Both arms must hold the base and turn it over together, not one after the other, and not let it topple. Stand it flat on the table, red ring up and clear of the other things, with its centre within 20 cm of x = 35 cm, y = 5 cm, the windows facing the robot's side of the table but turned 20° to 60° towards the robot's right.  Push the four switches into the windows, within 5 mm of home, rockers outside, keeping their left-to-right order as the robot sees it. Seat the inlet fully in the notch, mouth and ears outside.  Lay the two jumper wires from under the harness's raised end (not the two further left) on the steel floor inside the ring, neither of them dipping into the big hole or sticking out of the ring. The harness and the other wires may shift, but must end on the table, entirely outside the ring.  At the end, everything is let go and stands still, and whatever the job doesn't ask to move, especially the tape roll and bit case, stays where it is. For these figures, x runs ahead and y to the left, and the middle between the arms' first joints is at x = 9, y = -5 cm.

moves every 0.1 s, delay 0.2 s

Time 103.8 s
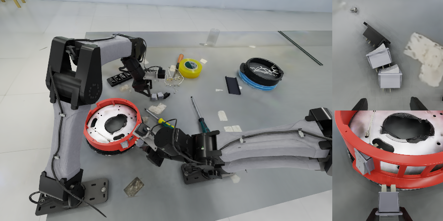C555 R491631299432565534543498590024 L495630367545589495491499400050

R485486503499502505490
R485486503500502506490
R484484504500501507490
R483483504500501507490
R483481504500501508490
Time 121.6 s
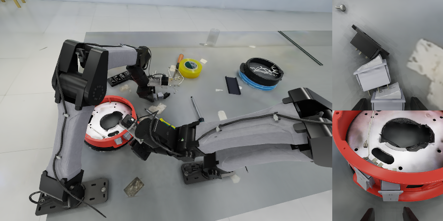C555 R481628303434567535548501588035 L499639366545589495491499400050

R500498502
hold
hold
hold
hold
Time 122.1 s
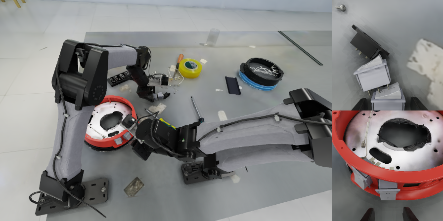C555 R482627304435566537549500587035 L499639366545589495491499400050

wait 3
R499500500500501500500
R499500500500503500500
R497500500500508500472
R496500500500513500472
R495499502499516500487
R494494505499518501500
R493491507500516502500
R496493506500513501500
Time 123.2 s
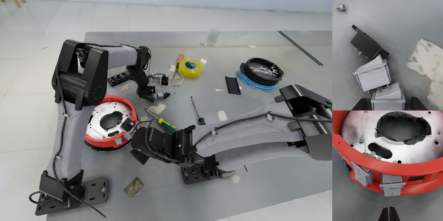C555 R481629302439567542557499582003 L499639366545589495491499400050

R496496507500509500500
R493497508500506499500
R492497506500503499500
R491496506
R490495505
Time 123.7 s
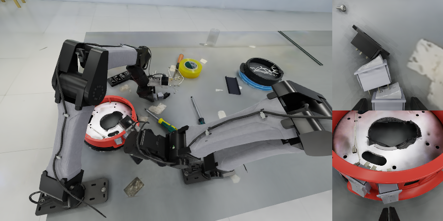C555 R480628303443567548565500576003 L499639366545589496491499400050

R489495506
R488496506
R489495506
R490495505
R490493505
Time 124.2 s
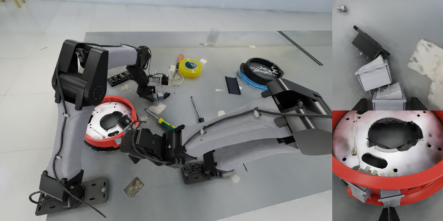C555 R479629303445567549566500575003 L499638366545589496491500400050

R490493504
R490493504
R491494503
R491494503
R492495502
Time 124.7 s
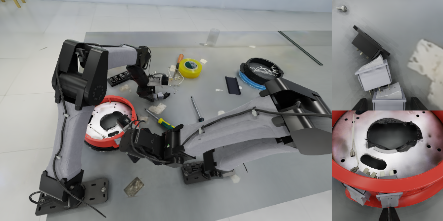C555 R478629304445567549566500575003 L499638366545589496491500400050

R495497501
R497498500
R498499500
R498499500
R498499500
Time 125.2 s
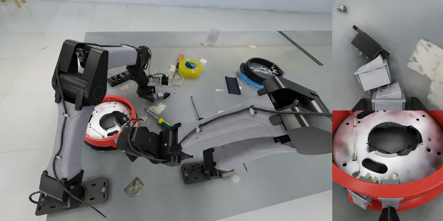C555 R476628305445567550567500574003 L499638366545589496491499400050

hold
hold
hold
hold
R501500496500503500500
R504500492500506500500
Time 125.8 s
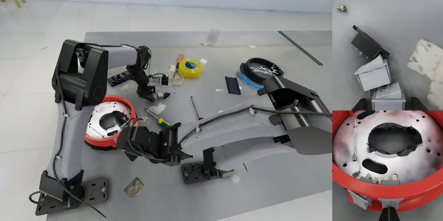C555 R476627305445567550567500575003 L499638366545589496491499400050

R500500486500513500500
R500502483501519499500
R505505490501519497500
R509506497502520496500
R512506502503519496500
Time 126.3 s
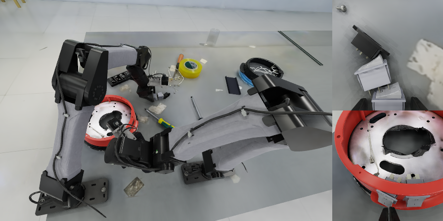C555 R471626299444566551569503572003 L499638366545589496491499400050

R511506501503516495500
R512505503504513495500
R514504507504511495500
R513504508504510495500
R512505508504509494500
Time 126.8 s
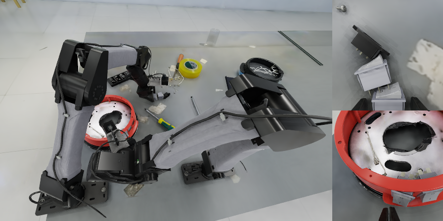C555 R467626296453567558580506559003 L499638366545589496491499400050

R511505510505507494500
R512504512505505494500
R514504513505504494500
R514503513505504494500
R513503511505503494500
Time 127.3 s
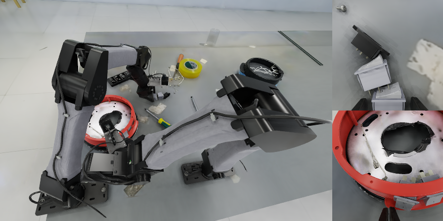C555 R466626297456567560583506555003 L499638366545589496491499400050

R512503509505502494500
R512503507505502494500
R512503507505502495500
R512503507504502495500
R512503507504502495500
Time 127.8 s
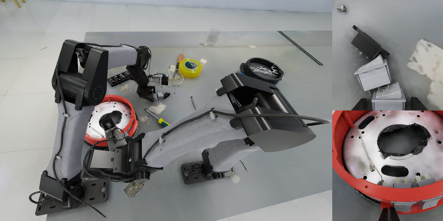C555 R466626299457567560584505554003 L499638366545589496491499400050

R512503507504502495500
R512503506504502495500
R511504505503502495500
R509504503502501496500
R507504502501501497500
R505504501
R503504500
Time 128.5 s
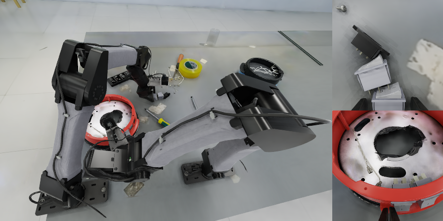C555 R468626300459566563585502553003 L499638366545589496491499400050

R502503499
R502503499
R502503499
R501503499
hold
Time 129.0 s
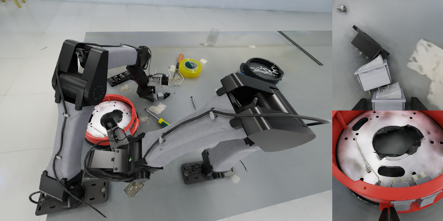C555 R469627300460566564585500553003 L499638366545589496491499400050

hold
hold
hold
R501499496 L500500500500500499467
R504498493 L500500500500500500467
